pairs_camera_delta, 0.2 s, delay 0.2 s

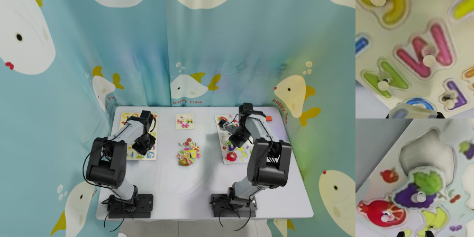R 290 125 932, 0 53 85, 71 -60 37, 19. L -159 162 944, 0 57 82, 61 -65 46, 38. Camera 930, 0 -52 -85

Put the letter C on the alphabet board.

R: position x=+0 y=+0 z=+0 rotation rx=+0.0 ry=+0.1 rz=+0.0 grip=-1 | L: position x=-2 y=-4 z=+8 rotation rx=+2.9 ry=+1.4 rz=+1.4 grip=-5
